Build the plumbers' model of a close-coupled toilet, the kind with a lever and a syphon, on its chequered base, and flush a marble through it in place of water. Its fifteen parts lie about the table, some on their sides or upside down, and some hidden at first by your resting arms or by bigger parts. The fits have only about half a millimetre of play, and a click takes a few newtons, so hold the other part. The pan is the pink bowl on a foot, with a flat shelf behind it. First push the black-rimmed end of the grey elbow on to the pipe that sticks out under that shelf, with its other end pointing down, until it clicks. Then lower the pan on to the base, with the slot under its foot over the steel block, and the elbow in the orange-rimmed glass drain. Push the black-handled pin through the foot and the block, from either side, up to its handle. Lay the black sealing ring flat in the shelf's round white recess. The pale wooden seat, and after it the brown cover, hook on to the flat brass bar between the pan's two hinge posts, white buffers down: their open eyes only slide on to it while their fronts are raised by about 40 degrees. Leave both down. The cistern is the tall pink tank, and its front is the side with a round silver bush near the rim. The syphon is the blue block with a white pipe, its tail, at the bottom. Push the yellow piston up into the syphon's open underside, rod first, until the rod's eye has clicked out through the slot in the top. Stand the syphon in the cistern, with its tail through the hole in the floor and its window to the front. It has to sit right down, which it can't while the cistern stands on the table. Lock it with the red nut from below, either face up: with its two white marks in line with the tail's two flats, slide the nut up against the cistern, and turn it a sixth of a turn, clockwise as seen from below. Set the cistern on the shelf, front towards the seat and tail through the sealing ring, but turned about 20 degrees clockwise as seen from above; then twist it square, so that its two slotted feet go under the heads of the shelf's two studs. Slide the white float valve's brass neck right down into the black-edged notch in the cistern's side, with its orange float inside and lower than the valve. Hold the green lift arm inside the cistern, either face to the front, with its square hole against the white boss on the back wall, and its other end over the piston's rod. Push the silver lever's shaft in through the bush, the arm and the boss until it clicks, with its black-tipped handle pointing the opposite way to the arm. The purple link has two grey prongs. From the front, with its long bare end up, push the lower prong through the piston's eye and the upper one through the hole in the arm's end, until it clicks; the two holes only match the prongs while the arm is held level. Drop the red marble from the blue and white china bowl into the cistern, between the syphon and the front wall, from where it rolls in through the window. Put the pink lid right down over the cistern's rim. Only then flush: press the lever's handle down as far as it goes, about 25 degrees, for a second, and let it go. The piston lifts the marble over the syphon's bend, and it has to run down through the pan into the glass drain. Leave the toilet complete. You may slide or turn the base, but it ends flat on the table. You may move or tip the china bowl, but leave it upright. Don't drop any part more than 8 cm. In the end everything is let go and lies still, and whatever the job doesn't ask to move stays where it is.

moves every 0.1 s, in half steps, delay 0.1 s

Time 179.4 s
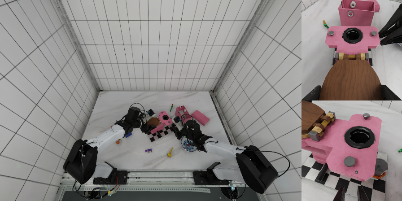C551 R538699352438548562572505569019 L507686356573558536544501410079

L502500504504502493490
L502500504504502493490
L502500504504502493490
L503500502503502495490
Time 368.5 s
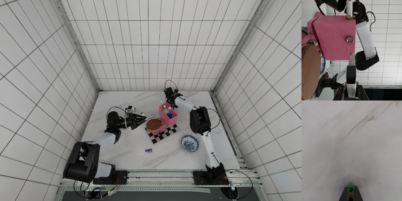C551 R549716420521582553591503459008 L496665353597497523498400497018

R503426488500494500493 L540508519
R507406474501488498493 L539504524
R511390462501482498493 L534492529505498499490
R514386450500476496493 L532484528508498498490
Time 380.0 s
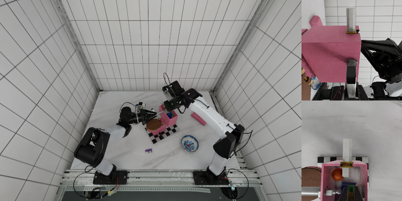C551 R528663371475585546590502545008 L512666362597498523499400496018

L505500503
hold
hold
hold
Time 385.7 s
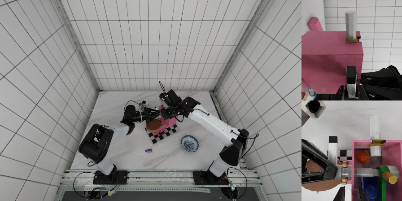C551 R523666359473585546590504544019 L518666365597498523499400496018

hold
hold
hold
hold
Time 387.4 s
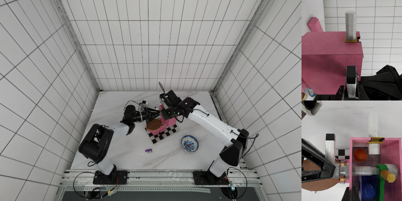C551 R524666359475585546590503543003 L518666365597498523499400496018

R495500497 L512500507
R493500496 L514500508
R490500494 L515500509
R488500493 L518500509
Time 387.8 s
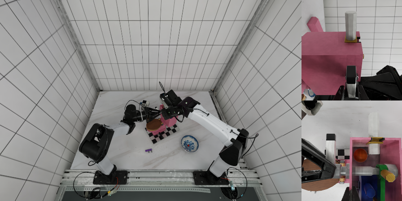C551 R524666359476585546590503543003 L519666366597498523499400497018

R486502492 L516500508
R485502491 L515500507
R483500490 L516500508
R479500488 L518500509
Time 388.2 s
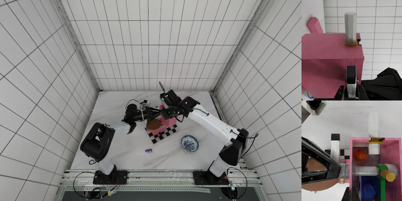C551 R524666359476585546591503542003 L520666366597498522499400497018

R479500488 L515500509
R479500488 L515500509
R478500487 L514498508
R478500487 L514500508
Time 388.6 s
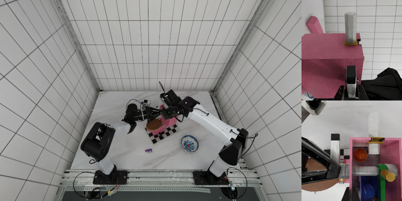C551 R524666359477586546591502541003 L520666366598498522499400497018

R477500488 L514498508
R478500487 L514498508
R478500487 L514500508
R478500487 L514500508
R483500490 L508500507
R488500493 L502500504
R493502496 L498500503
R493500496 L496500502
R497500498 L493500500
R498502499 L489500498
L489500498
L490500497
L493500496
L493500496
L493500496
L493500496
L493500496
L495500497
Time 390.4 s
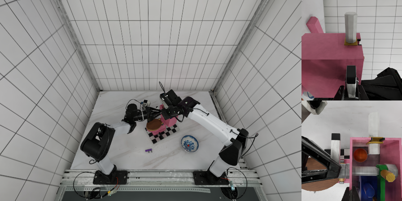C551 R524666359476585546590502543003 L520666366597498522499400497018

L497500498
hold
hold
R502502501500504500516
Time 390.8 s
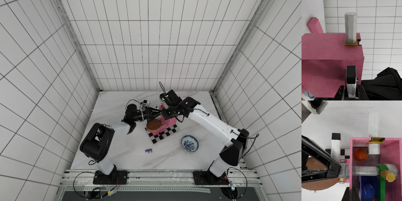C551 R524666359475585546590503544003 L520666366597499523499400496018

R502502501500504500516
R502500501500504500513
R508498507504506498500
R508496507504506498500
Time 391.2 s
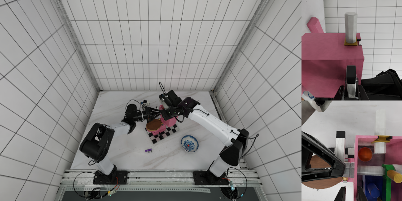C551 R523667358472586543589505546017 L520666366597499523500400496018

R508496507504506498500
R508496507504506498500
R506496506503506499500
R505478503
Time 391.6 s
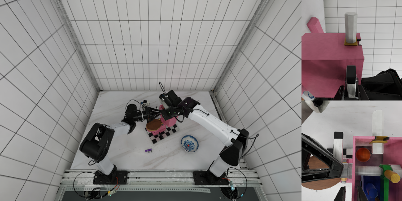C551 R523667358474585545589504545017 L520666366597499523500400496018

R504458500
R505428491
R506412483
R507450481494500494500
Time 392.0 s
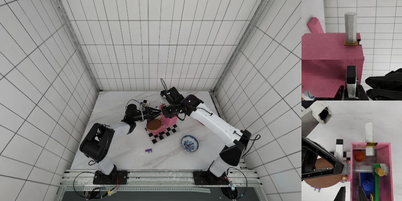C551 R524657359472583549590505544017 L520666366597499523500400496018

R508496484488498488500
R507534488485498486500
R503538495487500487500
R501526498491500492500
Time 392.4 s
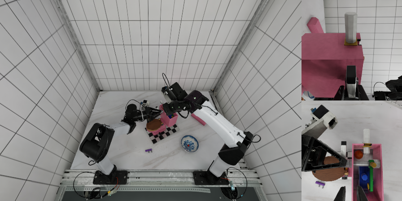C551 R524650357472583549590505544017 L520666366597499523500400496018

R499522497492500493500
R498518499494500494500
R497508501
R497500501
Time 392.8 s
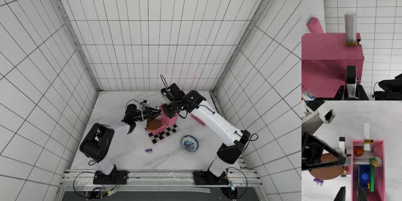C551 R524654357475585546590503544017 L520666366597499523500400496018

R499494502
R500494500
R500496500
R500496500
R500496500
R500496500
R500496500
R500496500
R500496500
R500496500
R500496500
R500496500
R500496500
R500496500
R500496500
R500496500
hold
L502500501
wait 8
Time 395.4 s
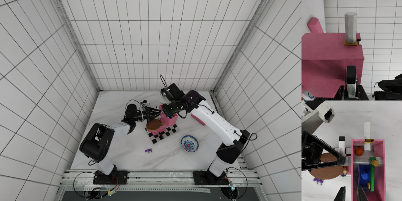C551 R524654357475585546590503544017 L520666366597499523500400496018

hold
hold
L500500500500500500537
L500500500500500500537
L500500500500500500528
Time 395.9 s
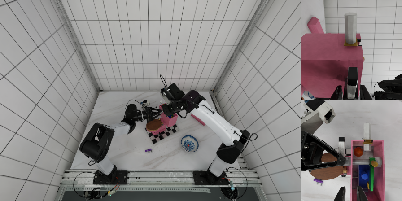C551 R524654357475585546590503544017 L520666366597499523500400497038

hold
L481492496
L464486490
L448480485
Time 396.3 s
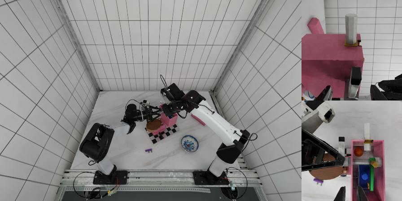C551 R524654357475585546590503544017 L518666367597499524500400497053

L444480476
L435460468499506502500
L424442464496506502500
L421436453503514511500
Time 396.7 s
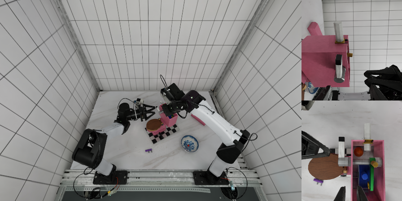C551 R524654357475585546590503544017 L508659366596498526499400495053

L429444443509522520500
L460480443513530529500
L483512443516534535500
L504544439514538539500
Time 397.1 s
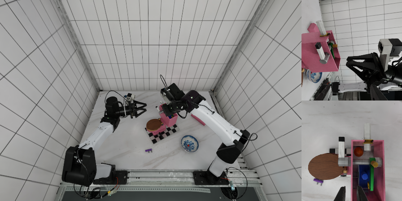C551 R524654357475585546590503544017 L496647360598503522507401485053

L508560437516538540500
L507564439519538539500
L508568437519538539500
L509564435519538539500
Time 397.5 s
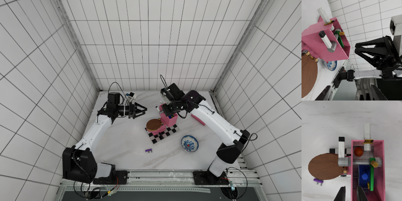C551 R524654357475585546590503544017 L497650355597520509522407471053

L506558436523536539500
L503552441523534539500
L501550444526534539500
L501548447525534540500
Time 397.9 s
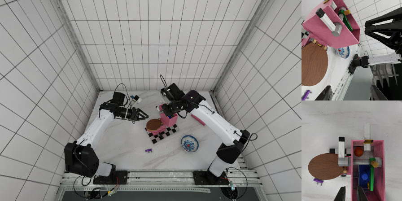C551 R524654357475585546590503544017 L498656347593538498533417456053

L500548449525532540500
L500548453525532540500
L499546455525532540500
L498540457527532540500
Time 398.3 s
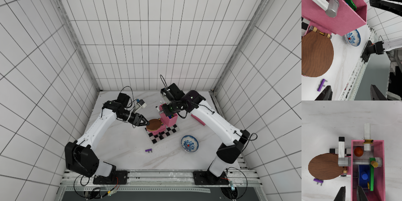C551 R524654357475585546590503544017 L499662340583555491539431440053

L497536458527532540500
L494534459530530539500
L492530458530530539500
L492528458530530539500
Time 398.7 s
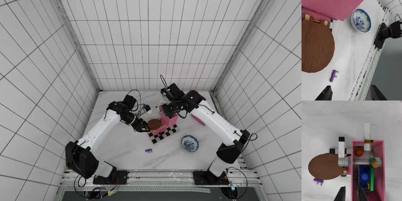C551 R524654357475585546590503544017 L500668334569571488540448425053

L490530459530528539500
L490534462529528541500
L488536462529528541500
L486544461528528543500
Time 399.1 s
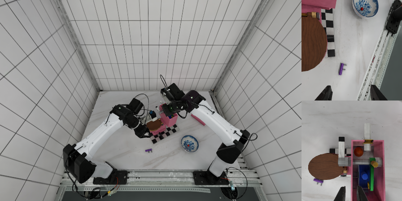C551 R524654357475585546590503544017 L501671328555583491535468412053

L485554463526526542500
L486574466526524542500
L490588473527522540500
L492572486522516529500
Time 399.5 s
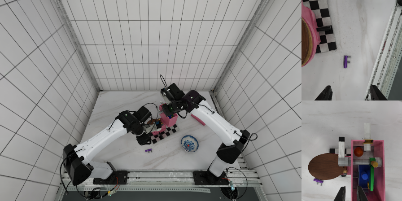C551 R524654357475585546590503544017 L501680321537593496525486404053

L498572499516510519500
L503576507512506512500
L507586504508504510500
L509570501505504508500
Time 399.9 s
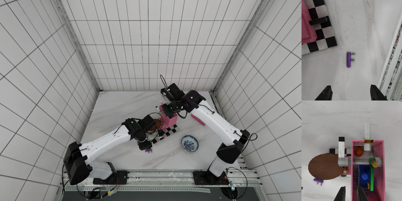C551 R524654357475585546590503544017 L500691319527596502521496402053

L512560503504504505500
L512554503
L508556498
L507554497
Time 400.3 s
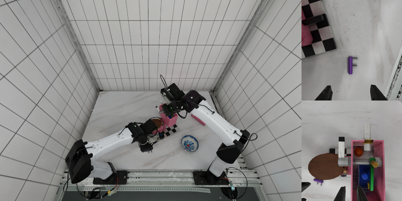C551 R524654357475585546590503544017 L502699320527596504519499402053

L505546496
L503538495
L501536494
L501536491497500505500
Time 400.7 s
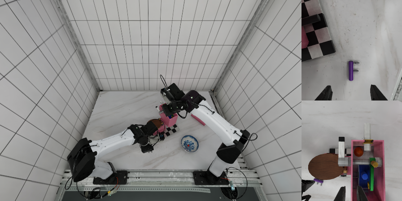C551 R524654357475585546590503544018 L503704321527596505519499402053

L499538490496500507500
L497538489496500507500
L496532491496500507500
L495526490496500507500
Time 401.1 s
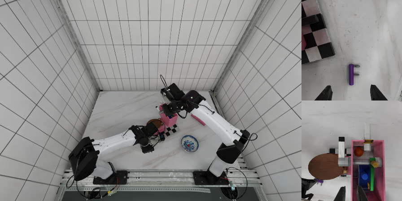C551 R524654357475585546590503544018 L504707321527596505519500402053

L495522490496500507500
L494520487496500507500
L492520486496500507500
L491518488494500506500
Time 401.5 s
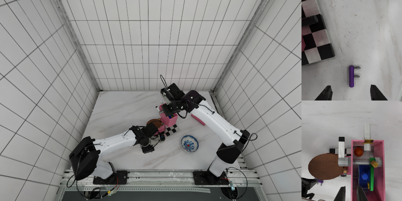C551 R524654357475585546590503544018 L504708321527596505519500402053

L492512493
L498504496
hold
hold
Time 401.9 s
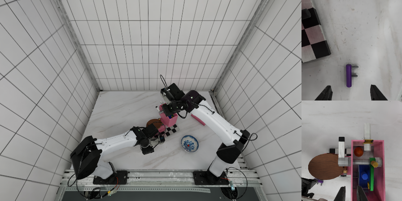C551 R524654357475585546590503544018 L503710320525597504519499402053

hold
L503522499
L504538500
L506548501
L512540503
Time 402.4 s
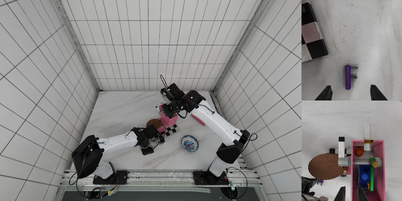C551 R524654357475585546590503544018 L502714319523597502519498402053

L518528509
L520520510504500493500
L518518509503502495500
L515512507
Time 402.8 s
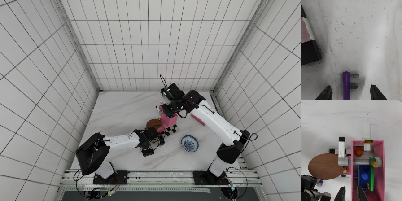C551 R524654357475585546590503544018 L503719319523597502519497402053

L514510504
L511512502
L511516502
L508516502
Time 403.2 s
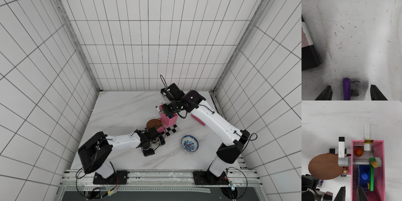C551 R524654357475585546590503544018 L504721320524597502519498402053

L508510502
L508504502
L508500502
L506500501
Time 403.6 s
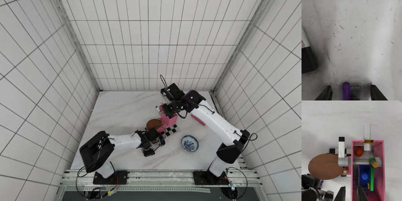C551 R524654357475585546590503544018 L504723320524597502519498402053

L504500500
L504500500
hold
hold
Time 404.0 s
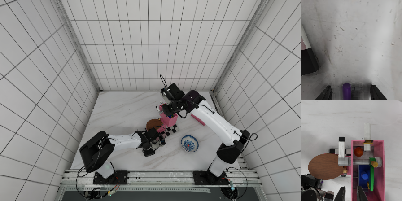C551 R524654357475585546590503544018 L505723320524597503519498402053

hold
hold
L501500498498500499460
L501500498498500499460
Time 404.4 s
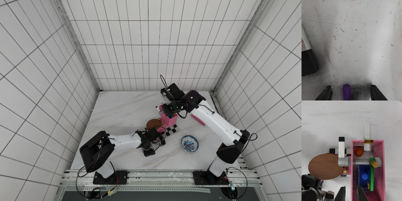C551 R524654357475585546590503544018 L505723320525597503519498402044

L499500497498500499465
L499500497500500500477
L501500498500500500477
L501500498500500500477
